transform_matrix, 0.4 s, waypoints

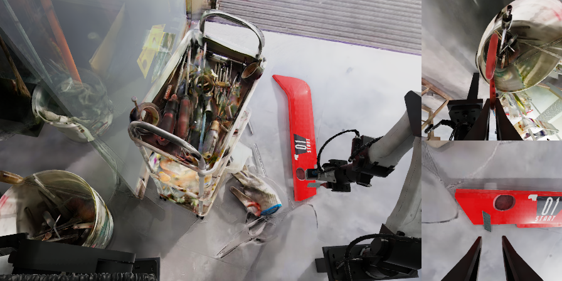R 268 -333 74, 15 25 -96, 99 -7 14, 33. L 52 458 349, 15 -1 -99, 98 11 15, 9. Camera 0 106 1044, 41 -6 -91, -6 -100 4
right matrix: 0.034 0.988 0.152 0.268 0.965 -0.072 0.250 -0.333 0.258 0.138 -0.956 0.074; gripper: 0.033
left matrix: -0.109 0.983 0.151 0.052 0.994 0.111 -0.007 0.458 -0.024 0.149 -0.989 0.349; gripper: 0.009

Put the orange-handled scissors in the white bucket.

right matrix: 0.038 0.989 0.141 0.267 0.964 -0.073 0.254 -0.332 0.262 0.127 -0.957 0.074; gripper: 0.034
left matrix: -0.082 0.979 0.188 0.056 0.995 0.090 -0.038 0.454 -0.054 0.184 -0.981 0.324; gripper: 0.000
